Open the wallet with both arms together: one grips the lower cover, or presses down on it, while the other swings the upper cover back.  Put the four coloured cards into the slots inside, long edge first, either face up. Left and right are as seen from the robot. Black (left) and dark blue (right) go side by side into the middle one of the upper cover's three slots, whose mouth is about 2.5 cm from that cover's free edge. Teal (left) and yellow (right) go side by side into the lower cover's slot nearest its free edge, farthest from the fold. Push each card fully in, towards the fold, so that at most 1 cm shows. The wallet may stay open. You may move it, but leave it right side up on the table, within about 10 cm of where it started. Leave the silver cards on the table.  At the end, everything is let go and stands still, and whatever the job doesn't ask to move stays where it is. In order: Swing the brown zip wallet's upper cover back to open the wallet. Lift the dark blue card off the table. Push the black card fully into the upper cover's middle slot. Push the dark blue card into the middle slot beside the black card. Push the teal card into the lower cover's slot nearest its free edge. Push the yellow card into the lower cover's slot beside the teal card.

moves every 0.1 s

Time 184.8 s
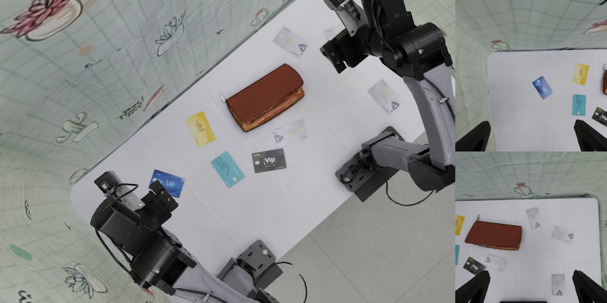C585 R558747330470588535578502562092 L453747243469588537578501563092

R497509496501500500494 L505506507501502502494
R495518493502501499494 L510513515501504504494
R489534485504502499484 L521524529504508508483
R485540481508503500487 L528526540508511513486
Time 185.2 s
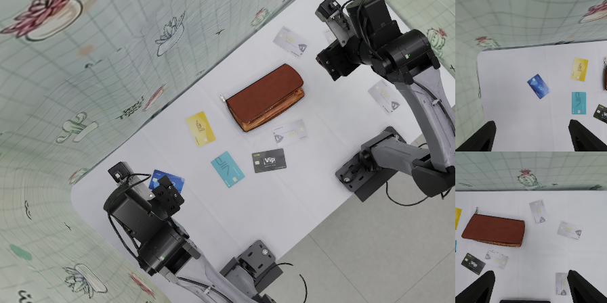C585 R556758325472591531576501564078 L458757248472589537583502556077

R483548479512505503478 L534528548512512516478
R481552482516508505484 L535527555516512518485
R480555484518510508476 L537527557520510517478
R479553486519511512484 L539525557522509515485
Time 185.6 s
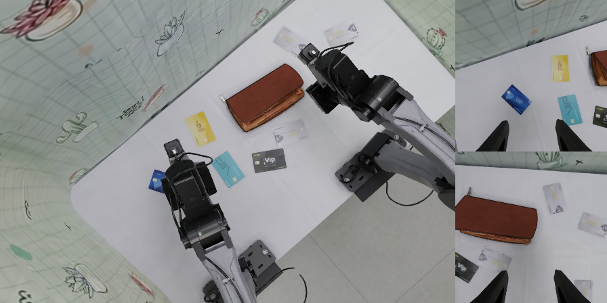C585 R551782311474589537574495567048 L476774262472583548592509538048

R481550488519512516484 L542521554526508513478
R481547489518513519492 L545518553528508511485
R482539492516512521500 L549518549530508507478
R482532495515512522500 L553516548532508504485
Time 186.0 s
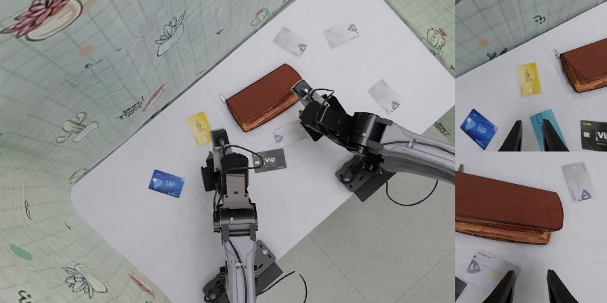C585 R549805302469583547576492565037 L495790273475572564597513523020

R483522505512512520500 L556516544533508500477
R482516512510511517500 L559518542533509497484
R483507517508509514500 L555514536532508494500
R485505516506507510500 L552507533532507491500
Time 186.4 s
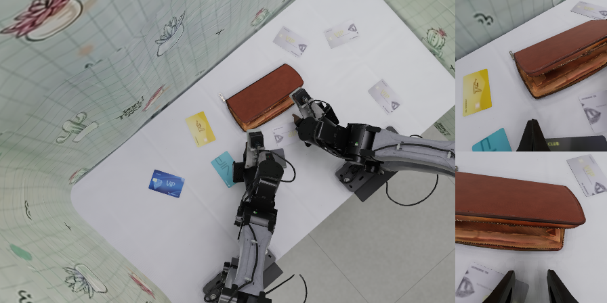C585 R546814302463576553580496560037 L514808279486561578599510509000

R489498513505505508500 L538498533530504491500
R492494510505504507500 L527494533526502491500
R496492509504504506500 L514487531522500492500
R498494508504504504500 L508485526518499493500
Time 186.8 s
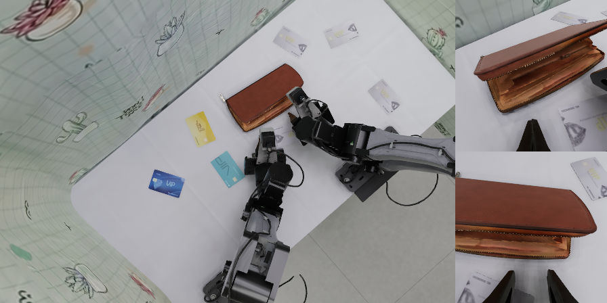C585 R543815303461574554580498560037 L521815286492550586600505506000

R500495507503504503500 L505482519514499495500
R501495506503504503500 L503484513511499496500
R501497505502503502500 L503485510508499497500
R501497504502502501500 L502488507506499498500
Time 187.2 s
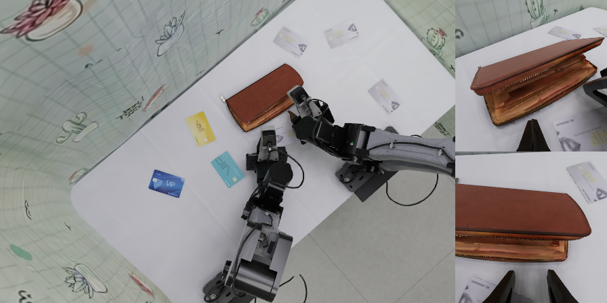C585 R543814304461573557582498558037 L523813289494544590600502506000

R500497503 L501491506505499498500
R500498501 L500491505504499498500
L500493505504499499500
L500495503
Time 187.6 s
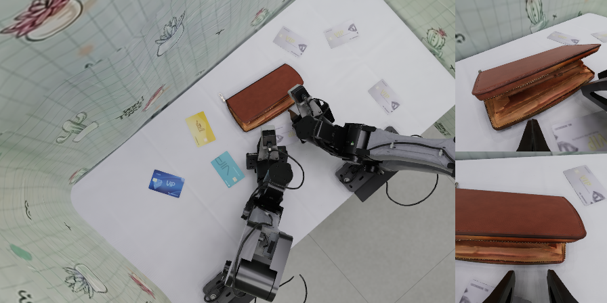C585 R543813305461572558582498557037 L523812289494541591600501506000

L500497503
L500498502
hold
hold
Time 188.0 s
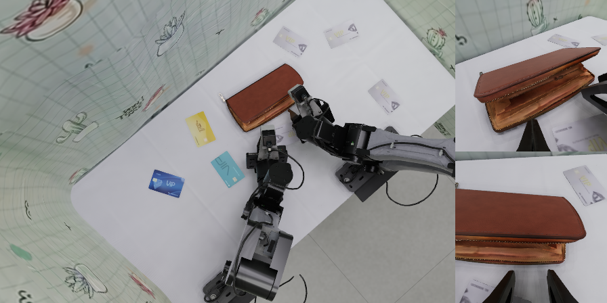C585 R543813305461572558582498557037 L523811290493540591600500507000

R498503502500500501500 L499500504
R496506505 L497499506
R493508507500501502500 L495499509
R490508508500500502500 L494498510
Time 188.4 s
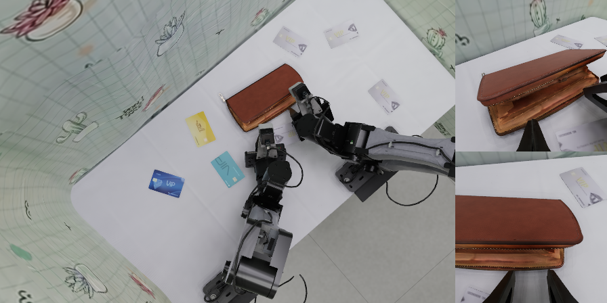C585 R543814307461570560584500554037 L521811291492540591600500509000

R489508507500499502500 L495499510
R488507506501498503500 L497499510
R488503503501496503500 L498499510499503500500
R490501500500496502500 L498499510499504500500
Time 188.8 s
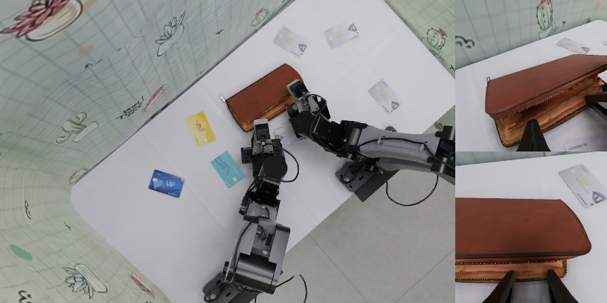C585 R542817309462569561585501552037 L519810294490539591599499511000

R493502498499496500500 L498500510499504500500
R496506497498496498500 L498503509498504501500
R497509496498496496500 L499504508498504501500
R498510496497496496500 L499503508498505501500
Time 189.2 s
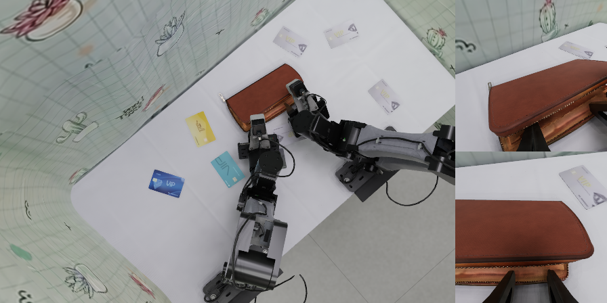C585 R542817309462569561585501552037 L517810297490539591599499511000

R499510495497496496500 L500502505498504501500
R499509495497496496500 L502502503498504501500
R499510495497496495500 L504502502498504501500
R500511495497496495500 L503503501498504501500
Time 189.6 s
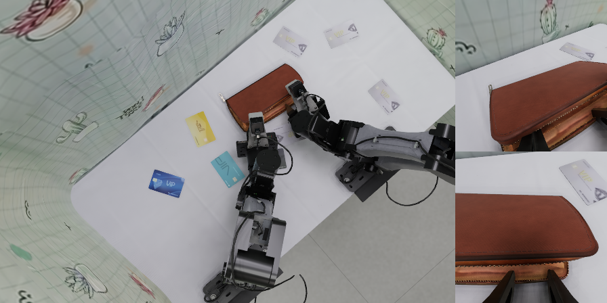C585 R542819309464571561585499552037 L516810298491539592599498511000

R499509495498496496500 L503503501498504502500
R499509495497495496500 L503503501498504502500
R500509495497496496500 L502503500498503501500
R500509495497495496500 L501504500
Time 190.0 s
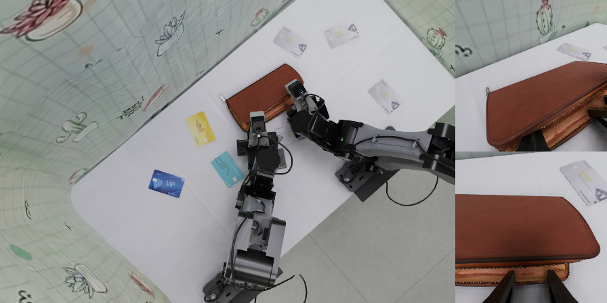C585 R542819309463571561585499552037 L517810298493539592600499508000

R500509495497495496500 L500504499
R500509494497495496500 L500503499
R501508494497496496500 L500502499
R501509494497496496500
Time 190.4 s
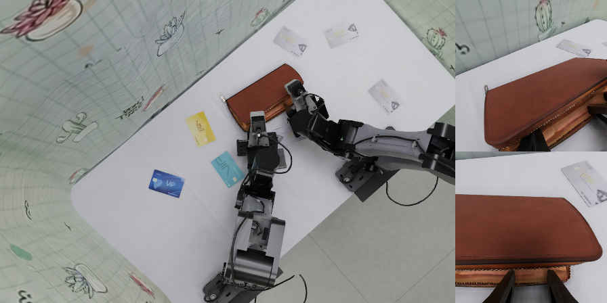C585 R542819310463570561585499553037 L517811298494541591600500507000

R501508494497497496500
R501506495498497497500
R501506495498498497500
R501506495498498497500
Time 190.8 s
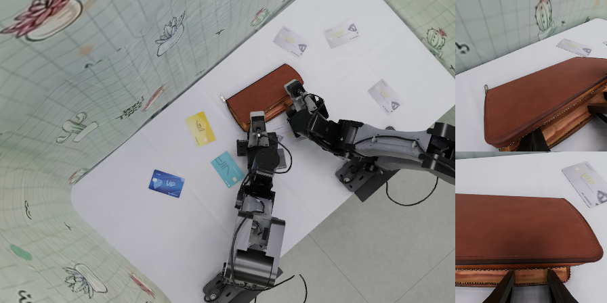C585 R541819310463570561584498553037 L517811298494541591600500507000

R501506496498498497500
R502506496498498497500
R502506496498498497500
R501506495497498497500
R501506495497498498500
R501506495497498498500
R501506495497498498500
R501506495497498498500 L498494503499500500500
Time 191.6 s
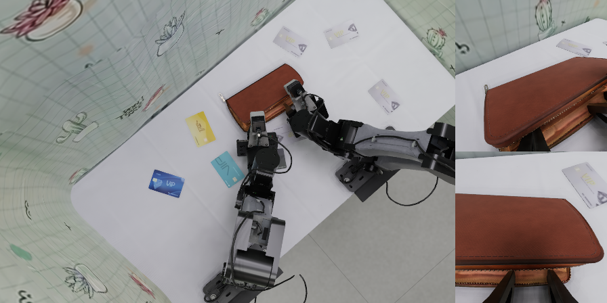C585 R541819310463570561584498554037 L517811298494541591600500507000

R501506495497498498500 L497489506497500500500
R501506495497498498500 L495484509496500500500
R501506495497498498500 L495479509496500499500
R501506495497498498500 L492477513493501499500
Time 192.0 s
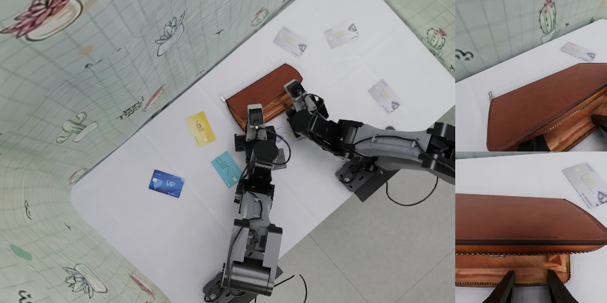C585 R541819310463570561584498554037 L515807301492545589600500509000

R501506495497498498500 L490476517490501499500
R501506495497498498500 L486478522488502499500
R502506495497499497500 L485484523485502500500
R502506495497499497500 L483494522483503500500
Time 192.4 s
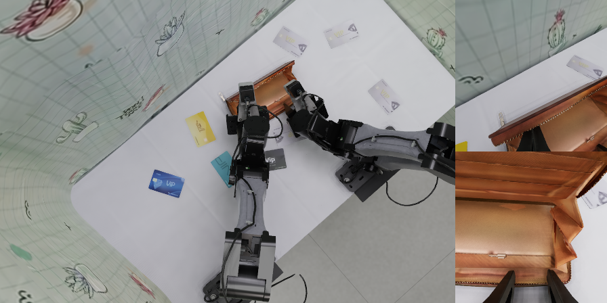C585 R541819310463570560584498554037 L509797311492551586599499510000

R502506495497499497500 L484503522482503500500
R503506495497499497500 L485517518481503500500
R503506495497499497500 L488527513481504500500
R502506495497499497500 L492527507483504500500
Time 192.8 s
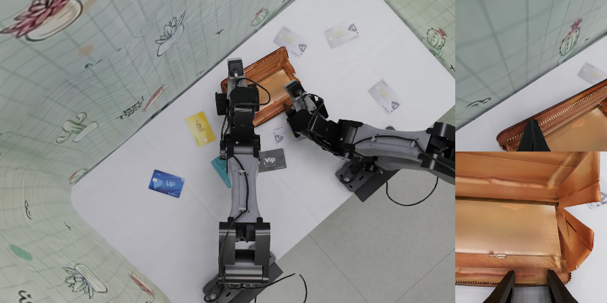C585 R541819310463570560584498554037 L504796320492561579599500510000

R502506495497499497500 L494525504486503499500
R502506495497499497500 L496521502488503499500
R503506495497499497500 L496518503490503499500
R503506496497499497500 L498514501493503500500
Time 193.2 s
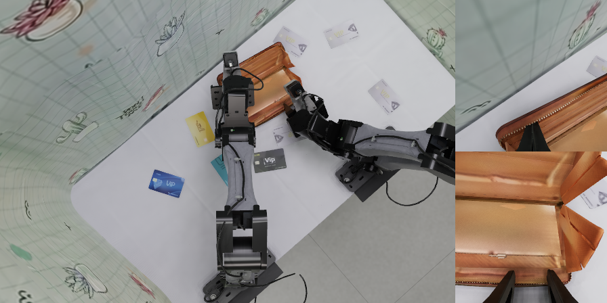C585 R541819310463570560584498554037 L501800323493567574600500509000

R503506495497499497500 L500512498494502500500
R502506495497499497500 L502510497496502500500
R502506495497499497500 L502508498497502500500
R502506495497499497500 L502507499497502500500
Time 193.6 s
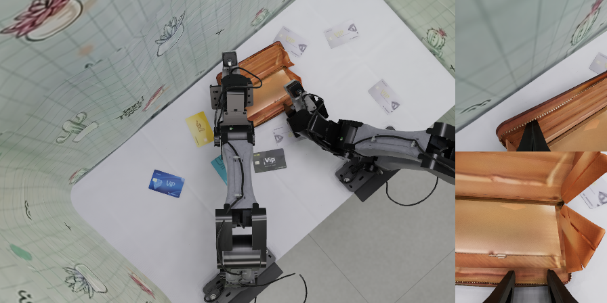C585 R541819310463570560584498554037 L501801322493569572600500509000

R503506495497499497500 L502507499497502500500
R503506495497499497500 L502506499
R502506495497499497500 L501505499
R502506495497499497500 L501505499
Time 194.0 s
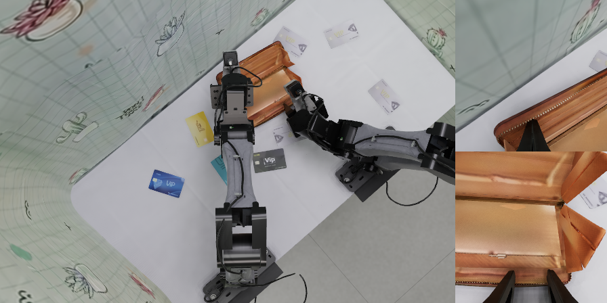C585 R541819310463570560584498554037 L501802323494570571600501508000

R502506495497499497500 L501504499
R503506495497499497500 L501504499
R503506495497499497500 L501504499
R503506495497499497500 L501504499
R502506495497499497500 L501504499
R503506495497499497500 L501504499
R503506495497499497500 L501504498
R503506495497499497500 L501504498
R502499496497499497500 L501496490
R501493496497499497500 L502488483
R501486496498499498500 L502476474
R501482495 L503464466
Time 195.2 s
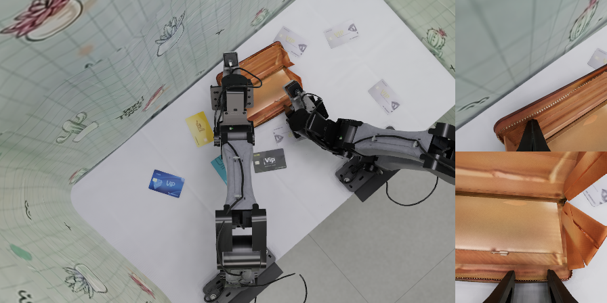C585 R541819309464573558583497555037 L502801322495571571600500507000

R506473490 L502441468
R507463486 L501420479
R502460484503494498500 L493422481500499503514
R502463486506488491500 L485429479497500506506
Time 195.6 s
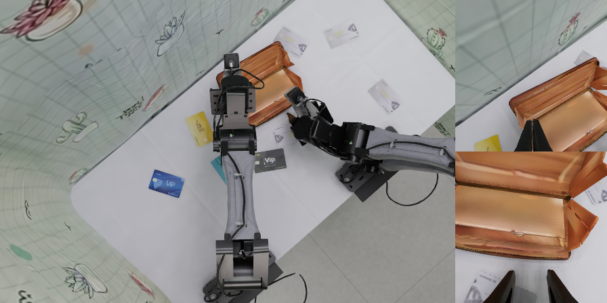C585 R542812302462576553578496562037 L502784315495573568600501506006

R500468486509479481500 L468470458486501511505
R496469484511469475500 L453504441477502516500
R492469483513462473504 L446527429470504517514
R491473481513458471500 L446533426468506517513
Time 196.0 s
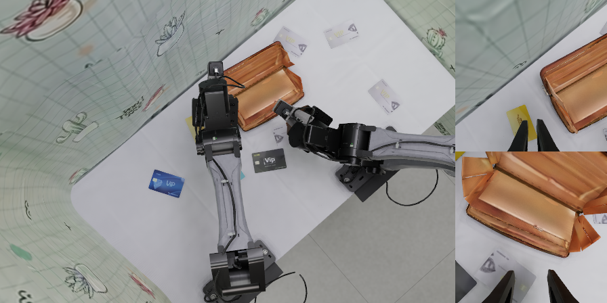C585 R540804296464581546553477582039 L488787302489586550599511502014

R491482479512455471507 L448537422467509514524
R491486478512453472505 L450540421466511511518
R490490477511452474508 L452541419464513507534
R488489477510451476505 L455543418463515503525
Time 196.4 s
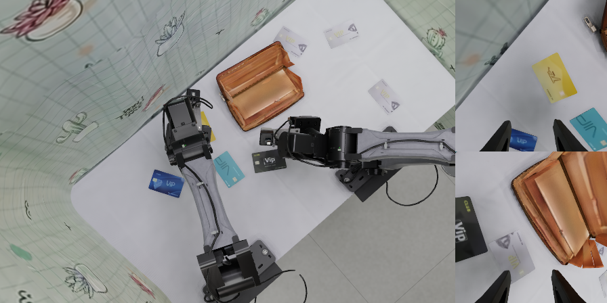C585 R538804288471588537500462592048 L472799281486597522598517490053

R486490476510450477510 L462543423465515499535
R486492476509449478507 L469540428469515496523
R487493475508448479511 L479531442475514496522
R487494476507448480508 L486525453480512497510
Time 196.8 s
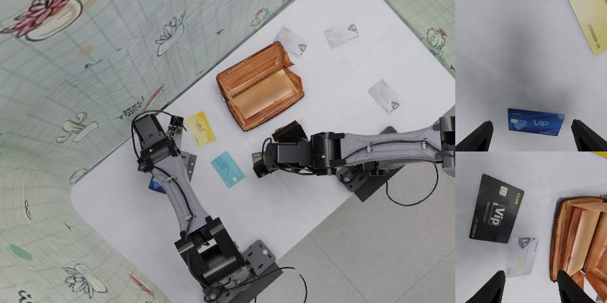C585 R534805280477593528447464577060 L460813264492600497597507477089

R487498475507448481513 L495519467487509499505
R487501474506447481509 L499516476491506500500
R488508474505447482515 L500509483494504502500
R488512474503447483511 L497503489497502503500
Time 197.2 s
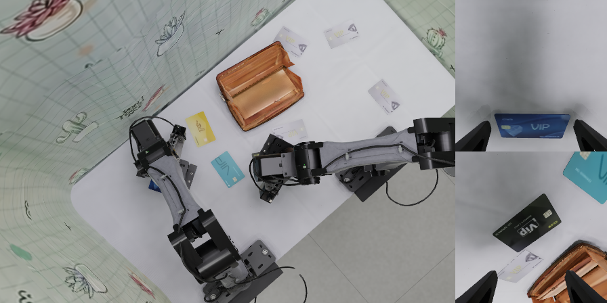C585 R532809272486597522410479537078 L460818259495599489596502471091

R489513476502451485513 L496499491498501504500
R487512477501455487508 L497498491498501504500
R485509482501464492508 L497498490497501503500
R485507486500472496500 L498497490497501503500
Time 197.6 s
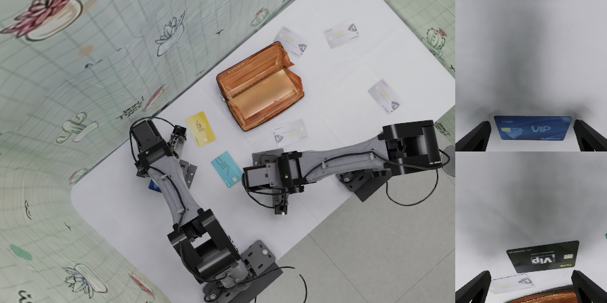C585 R532816266496598518400497498091 L460819259494599489595502470091

R487506491500482500500 L498496492498500503500
R487506494500489503500 L498496493
R488503495500494504500 L499495496
R491501496500496504500 L498493499
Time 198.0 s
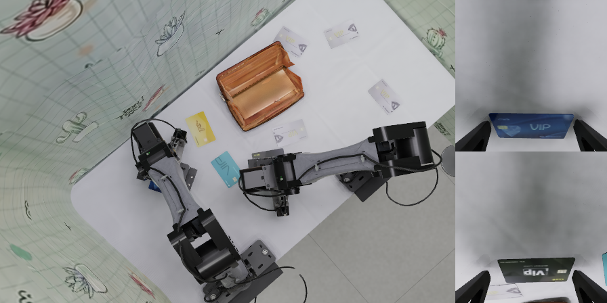C585 R530819265495599517401497487092 L460819257493599487595503469091

R495499497501497503500 L499493501
R497499498501498502500 L500495501
R498499498 L501498500
R499499499
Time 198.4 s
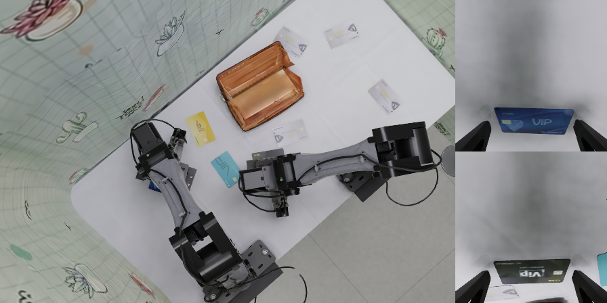C585 R529819264494598516401496486092 L459818257491599488595505470091

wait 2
R499498501
R499498501
R499498501
R499498501
R499498501
R499498501
R499499503 L501503498498500499500
R498500505501500499500 L502507497497500498500
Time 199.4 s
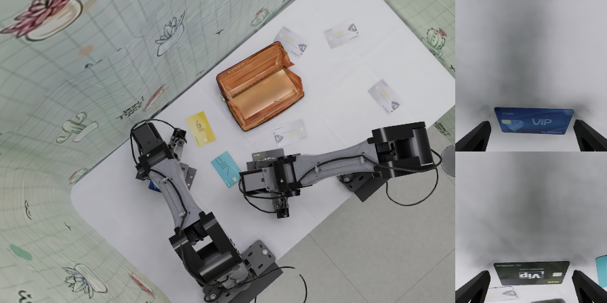C585 R529819264494598516401496485092 L459818257492599488595504470091

R497502507 L502510497497500497500
R497502508501500497500 L501513498497500497500
R497502507 L501513498496500497500
R497502506 L501513498496500497500
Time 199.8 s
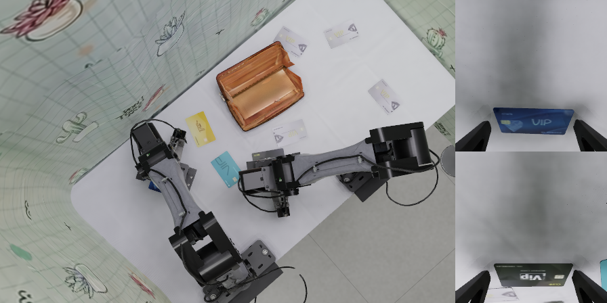C585 R529820264495599516401498483092 L459818257492599487595504470091

R496499505 L501512498497500497500
R495498504 L501510499497500498500
R495498504 L500509499498500498500
R495499504 L500508499
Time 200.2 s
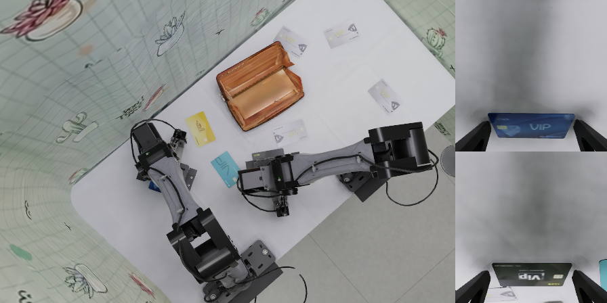C585 R529820265495599516401498483092 L460820256493599485595502470091

R497499503 L500505500
R500500502 L500505500
R502500501 L500505500
R503500501 L500505500
